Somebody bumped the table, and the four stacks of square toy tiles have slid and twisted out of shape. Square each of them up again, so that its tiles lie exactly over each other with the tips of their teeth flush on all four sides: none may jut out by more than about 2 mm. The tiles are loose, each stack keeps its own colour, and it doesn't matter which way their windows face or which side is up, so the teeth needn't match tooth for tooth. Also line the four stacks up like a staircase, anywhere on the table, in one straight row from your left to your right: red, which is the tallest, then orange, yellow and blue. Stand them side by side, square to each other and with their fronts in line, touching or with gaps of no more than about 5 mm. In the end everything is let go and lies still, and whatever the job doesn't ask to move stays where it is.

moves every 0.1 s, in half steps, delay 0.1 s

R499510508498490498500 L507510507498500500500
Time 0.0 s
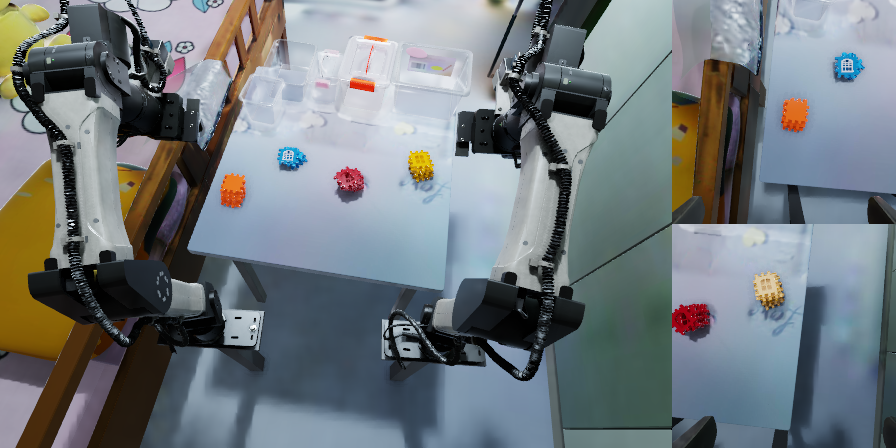C563 R566635358502589546600501493094 L431633365506589546600498492094

R495522515497478495500 L514520513496500501500
R493538527493464493500 L524538525490500500500
R491550537492454490500 L530554536487498502500
R489548541492452490500 L532566546486496501500
R487542538495452491500 L534570551485492503500
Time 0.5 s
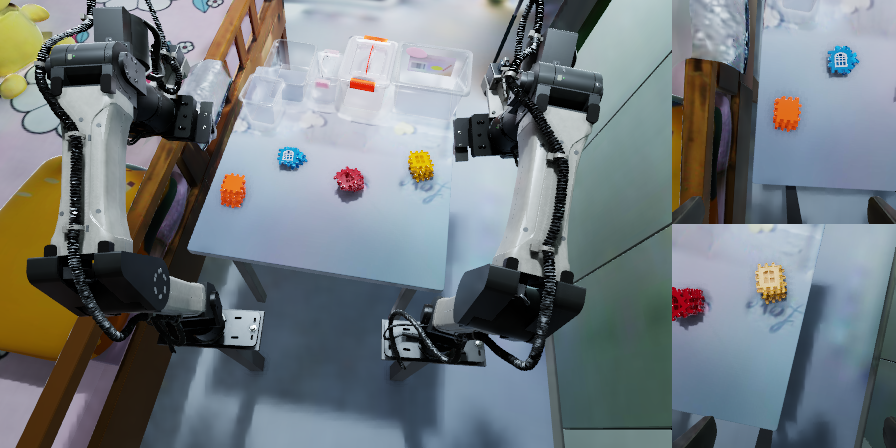C563 R566641361499591541600497509094 L437640368507591540599497488094

R484532536497456493500 L534562551487492504500
R484532532497458493500 L534562551487492504500
R484534532495458495500 L534566551487492504500
R485536530495458495500 L536570551485492503500
R486528522496468497500 L524552537489492504500
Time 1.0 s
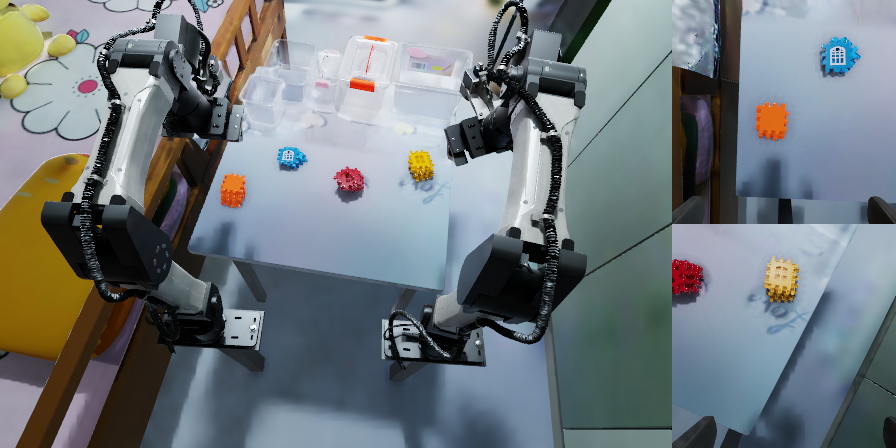C563 R565648367495593536594492534094 L446654378506596529599498488094

R484528522496468497500 L524552537491492505500
R482528521496466497500 L526552537491492505500
R481536525494462497500 L537564543487494504500
R484530520494470499500 L527552533487494504500
R484530520494470497500 L528548537489494502500
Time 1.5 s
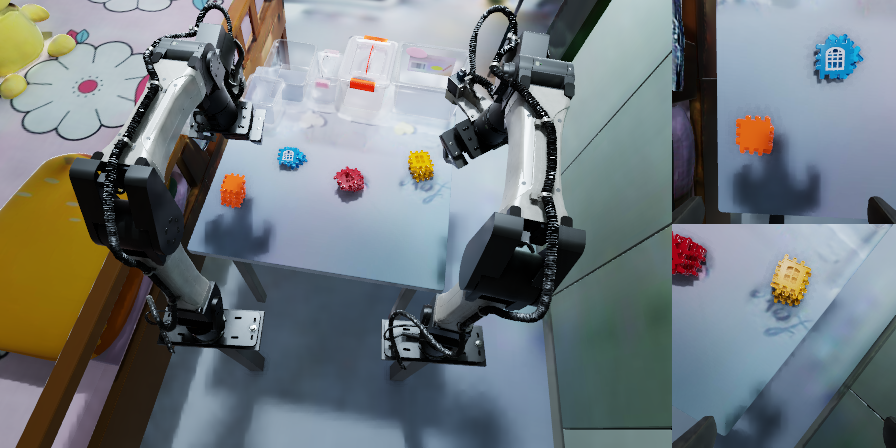C563 R564652371493594533587489549094 L452665383504598519599498489094

R484530522494468497500 L529540544493494503500
R483536525494464497500 L539546554491494503500
R486528520494472499500 L531538540493496503500
R486526520496470497500 L530540538491496505500
R484524520496468497500 L532542538491496505500
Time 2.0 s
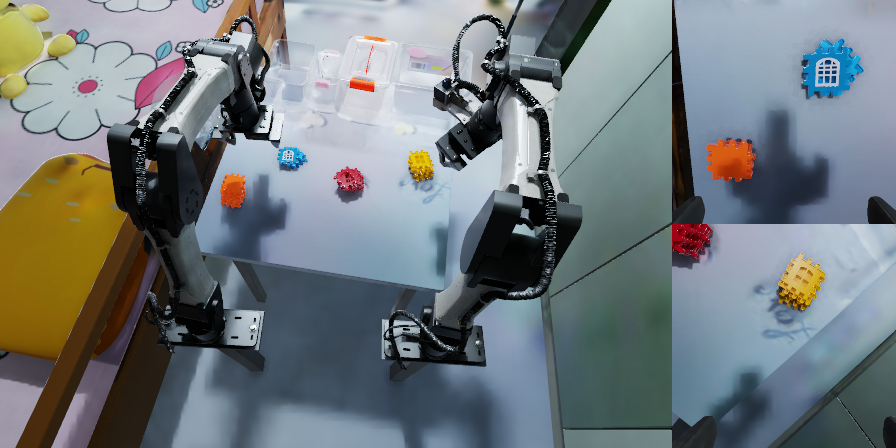C563 R563658374491596527576489564094 L458675391503599513600498490094

R483528525495462495500 L540552548487496504500
R486522520496472497500 L529544530487496504500
R488522524496470497500 L528548525485496505500
R490520525497466495500 L530546528485496503500
R489524528495464495500 L535550533485496503500
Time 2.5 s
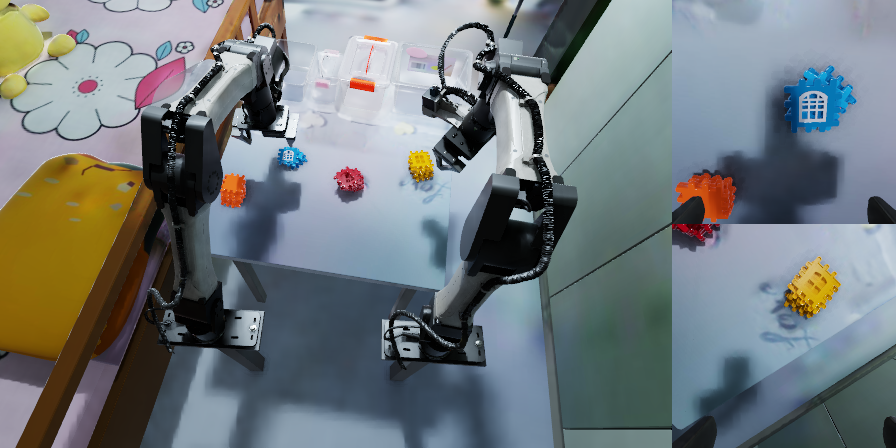C563 R562664378490597522563489577094 L466684401503600509600498491094

R486534532493456493500 L531564518481496505500
R488540534492452490500 L526568505477496506500
R487544536492446488500 L517558497481496505500
R489546537490444486500 L512550492485496503500
R490548535490442486500 L505538485487496502500
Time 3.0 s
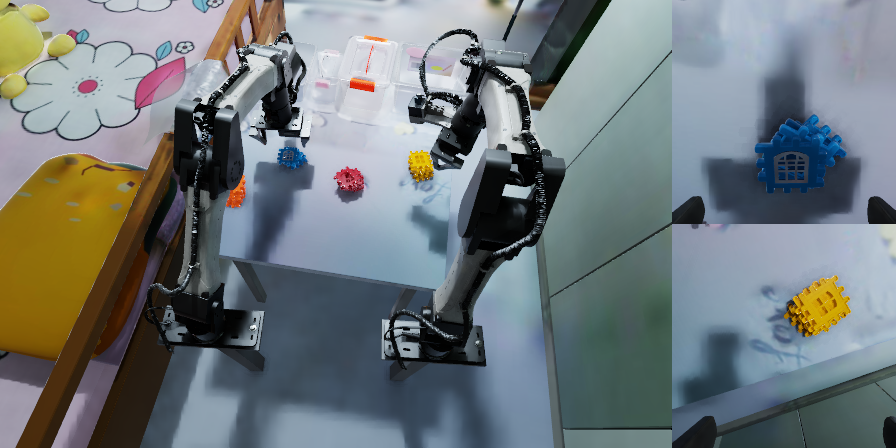C563 R560673385490599514538491592094 L470695405501600503600499491094

R492546535490442486500 L504534487491498503500
R492548533490442486500 L504532487491498503500
R492548533488442486500 L503532484489498502500
R492550531486442485500 L503528484489498502500
R493552529486442487500 L501528484489498502500
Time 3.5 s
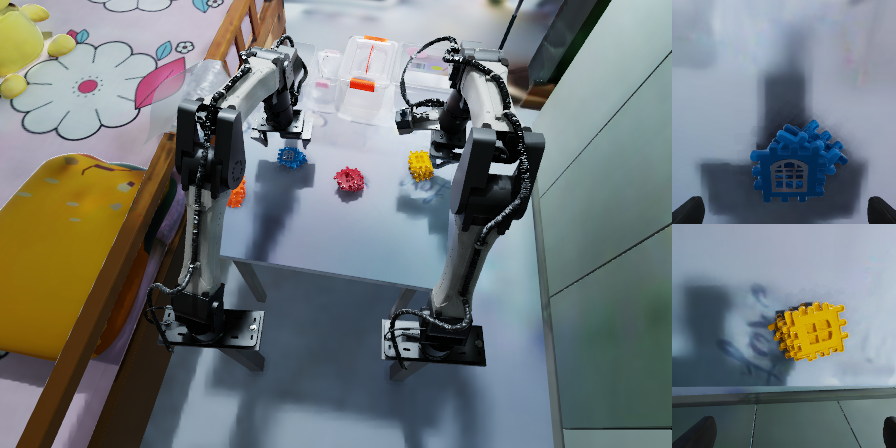C563 R559681393494599509507492599094 L470695406501600503600499492094

R494536511486458489500 L501528484489498502500
R496536501485464491500 L501528482489498504500
R496532497487468492500 L501524484489498502500
R496536497485468491500 L500516486491500503500
R497530495487476494500 L498504489
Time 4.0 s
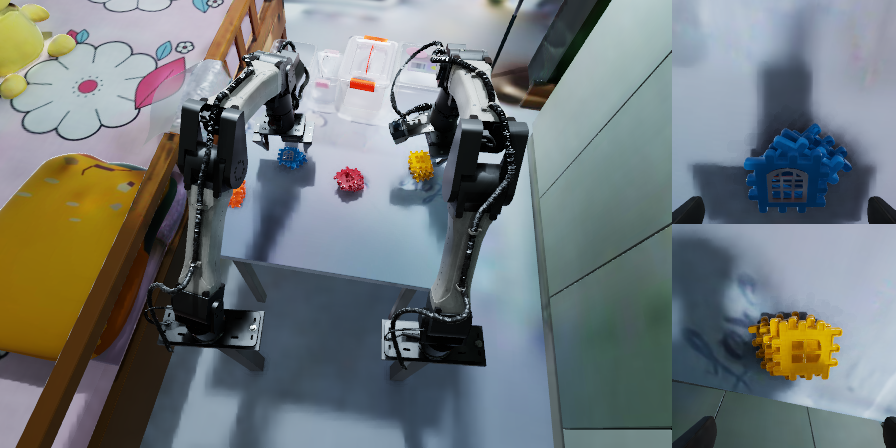C563 R558688397498600504485496599094 L471699405500600500600500492094

R497528495489484496500 L497498491
R497524493492492499500 L497496493
R497524495492494499500 L497498493
R497530493492496499500 L497496493
R496534489490496498500 L499498496
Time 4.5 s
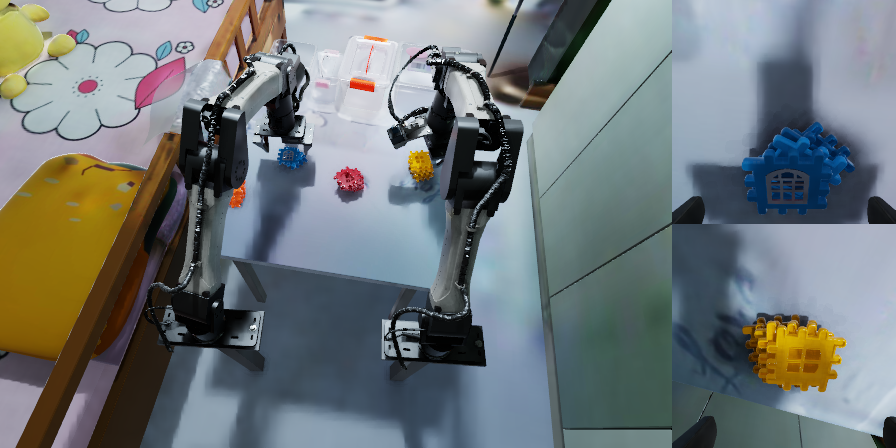C563 R558691399499600505479495598094 L470699404500600499600500492094

R494538487488496500500
R495538483488498500500
R495534481488498500500
R495528481488498500500
R495522481488498500500
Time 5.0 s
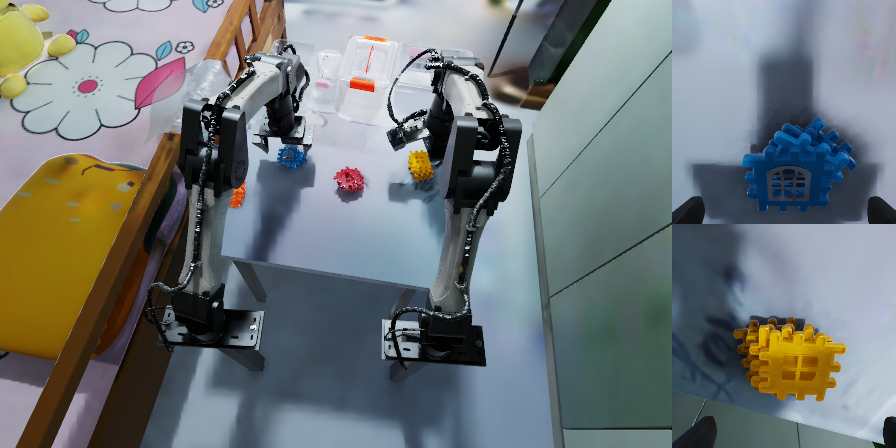C563 R558693400499600505479495598094 L470699404500600498600500492094

R495522481488498500500
R495522481488498500500
R495520481488498500500
R495514483490498500500
R497506485492498499500
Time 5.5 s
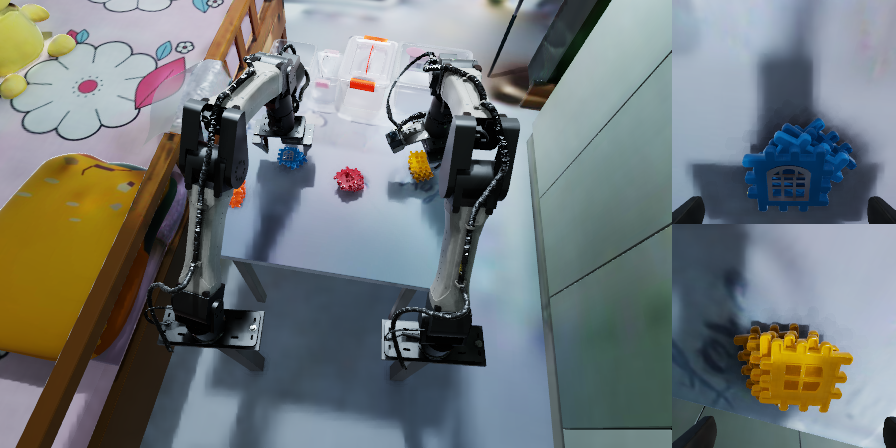C563 R557696399499600503479497598094 L470699404500600498600500492094

R499500486494498499500
R500500488
R501500492
R501498496
hold
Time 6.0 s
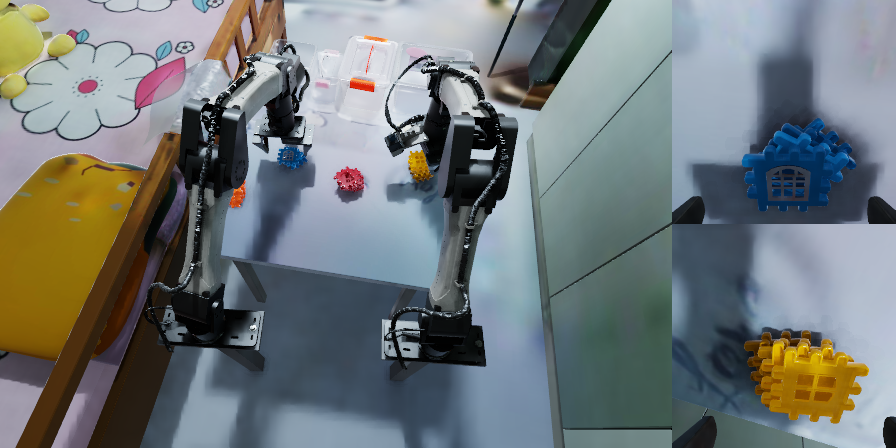C563 R557696397500600500478500597094 L470699404500600498600500492094

hold
hold
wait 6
L500504502502500500484
L502510502502500500484
L502512502502500500492
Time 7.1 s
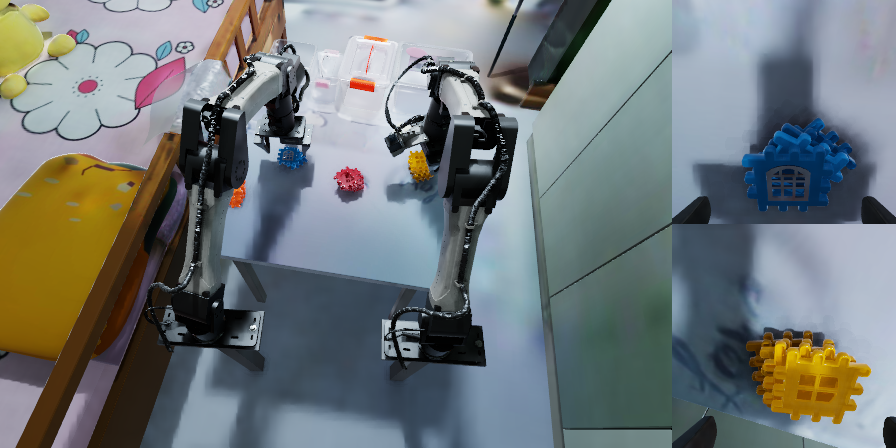C563 R557696397500600499478501597094 L470700403499600497600501492079

L503514505
L505516507
L505516509
L504514511
L504510511
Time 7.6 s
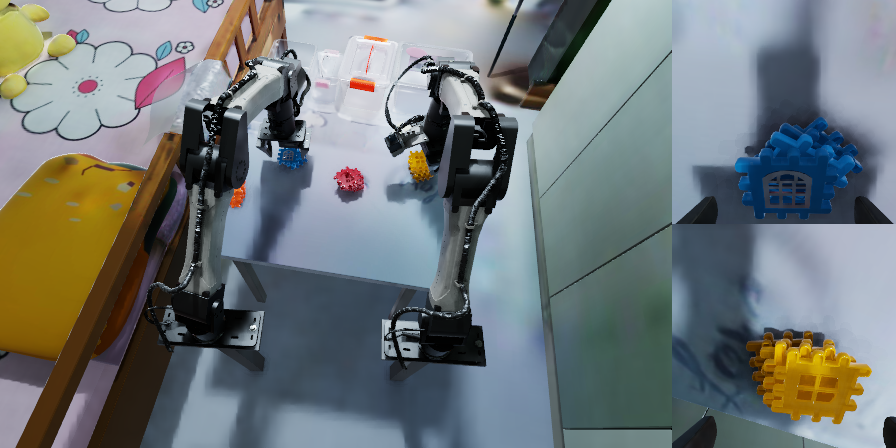C563 R557696397500600499478501597094 L471702403499600497600501492079

L502510511
L503508509
L503506509
L503506509
L503506509
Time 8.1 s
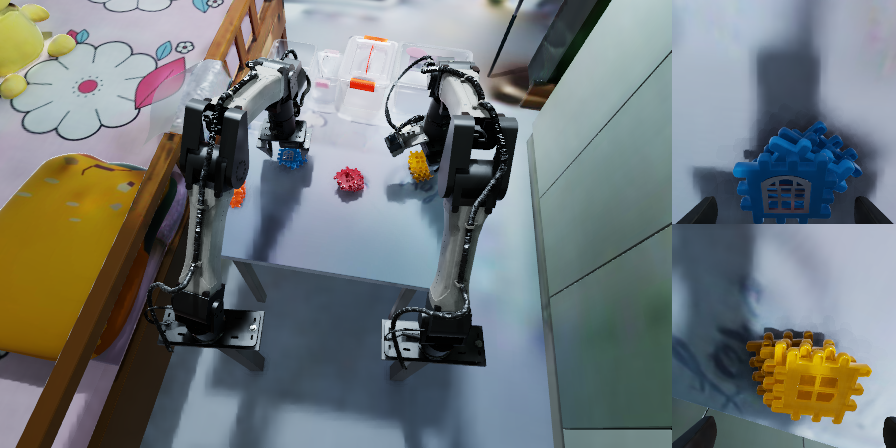C563 R557696397500600499478501597094 L471702403499600498600500492079

L503504509
L501504506
L499502504
L500502500
hold
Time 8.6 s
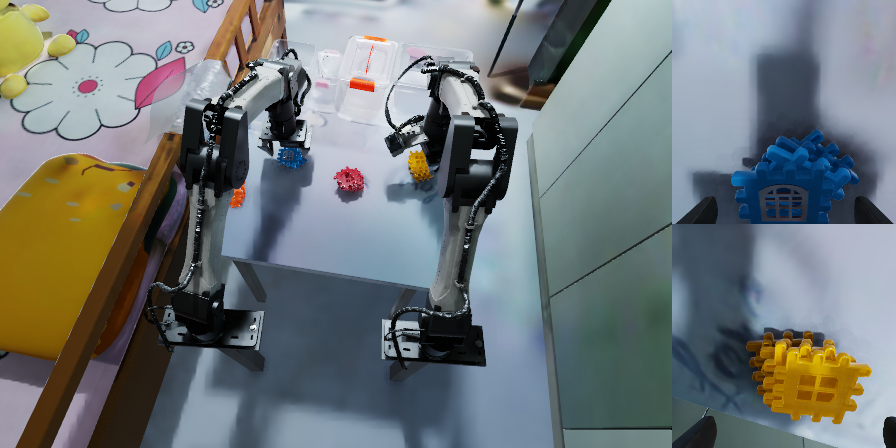C563 R557696397500600499478501597094 L471702404500600499600500492079

hold
hold
hold
L500502500500502500495
L500502500500504500495
L500502500498502500494
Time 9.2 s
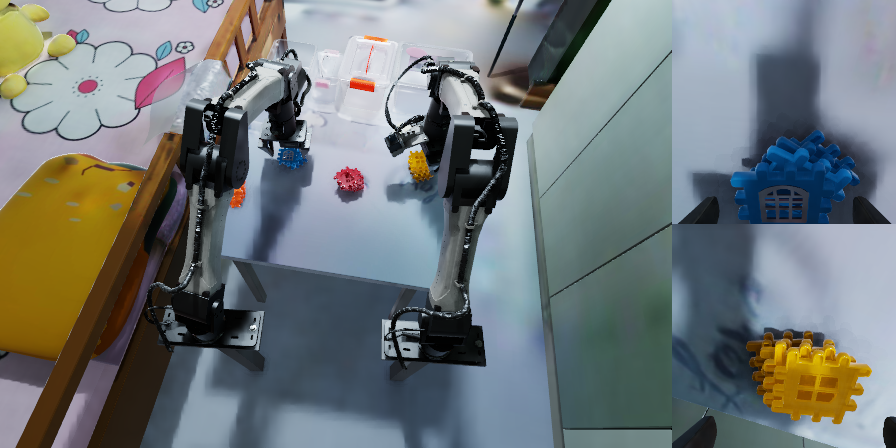C563 R557696397500600499478501597094 L471703404500600499600500492075

L500500500500500500494
L500500500500500500494
L500500500500500500494
L500500500500500500494
L500500500500500500494
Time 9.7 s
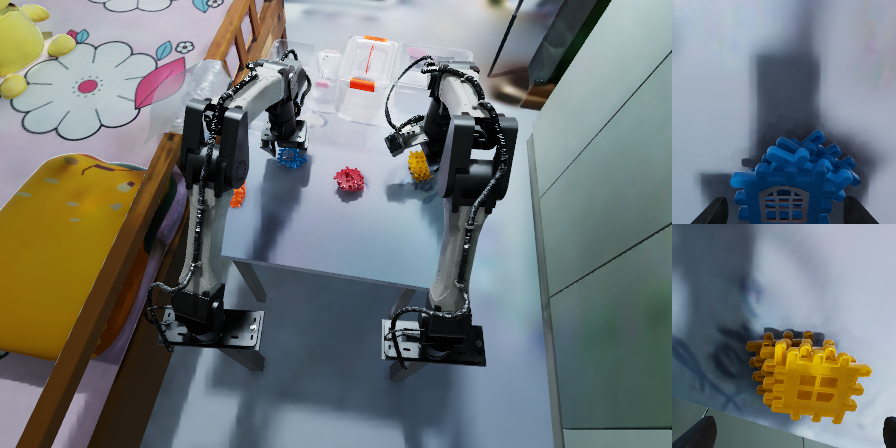C563 R557696397500600499478501597094 L471703404500600499600500492064

L500496500500500500494
L500492500500500500494
L508490503500500500494
L511488504500500500494
L513486506500500500494
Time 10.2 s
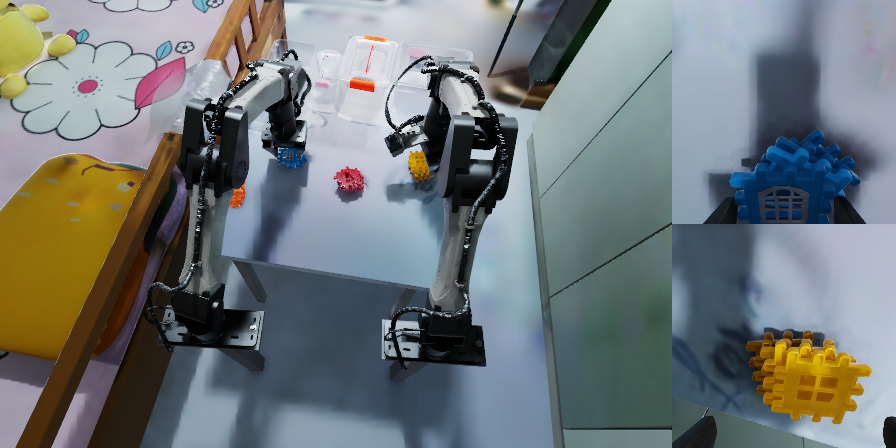C563 R557696397500600499478501597094 L472702404500600500600500491052

L509488504498536500494
L502494498496570501494
L499496496495602503500
L499496496495618503500
L498500498496592501500
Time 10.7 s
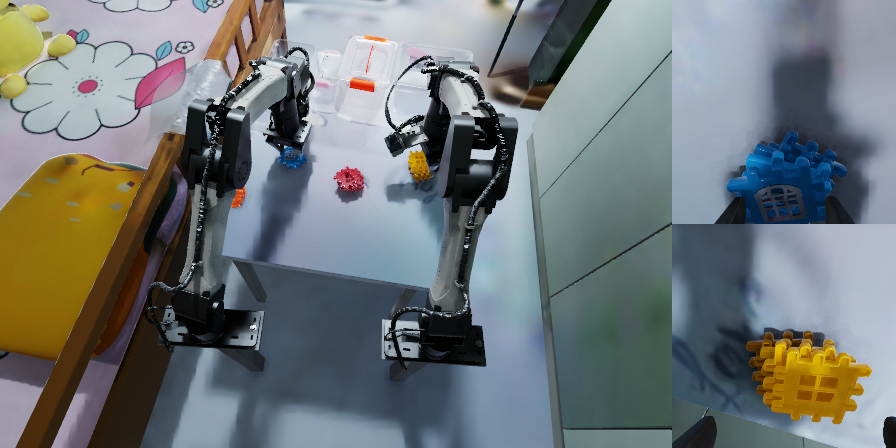C563 R557696397500600499478501597094 L473702405500600500587500451046

L498502498498560502500
L498502498498534502506
L498502498498520500506
L498502498498514500540
L500502498498512500540
